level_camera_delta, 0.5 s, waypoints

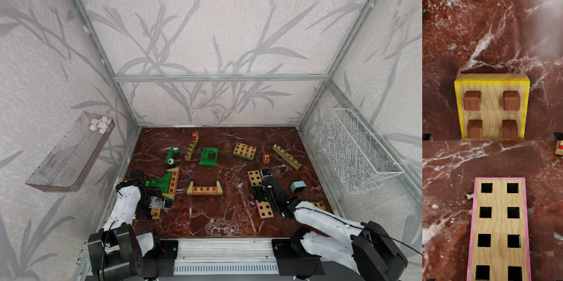R 247 821 375, -11 71 69, 99 2 13, 84. L -288 828 273, 3 100 2, -1 2 -100, 83. Camera 886, -1 77 64, 100 1 0

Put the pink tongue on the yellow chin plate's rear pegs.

R503508502501502497499 L498496502500500500501
